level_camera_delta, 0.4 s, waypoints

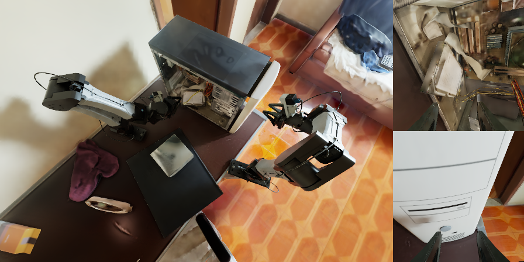R 314 573 300, -67 37 65, 70 0 72, 46. L -109 668 398, 57 40 71, 35 -91 23, 50. Camera 767, -2 95 33, 100 2 0

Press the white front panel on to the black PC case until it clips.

R488500510506500508499 L500508496499495493499
